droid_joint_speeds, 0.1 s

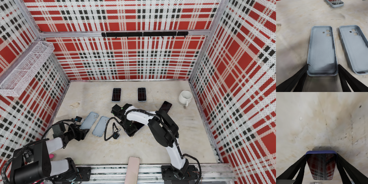R joints 51 118 88 -60 0 -79, 243 -11 33, -1 -2 -100, 77 64 -3, 71. L joints 21 74 13 10 33 34, 272 311 17, 68 -32 -66, -42 -91 0, 74. Camera -119 -69 881, 64 -1 -77, -1 -100 0

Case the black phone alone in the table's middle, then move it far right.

[0.00, -0.01, 0.01, 0.00, 0.00, 0.00, 0.38, 0.01, 0.01, 0.00, -0.02, -0.01, 0.00, 0.28]
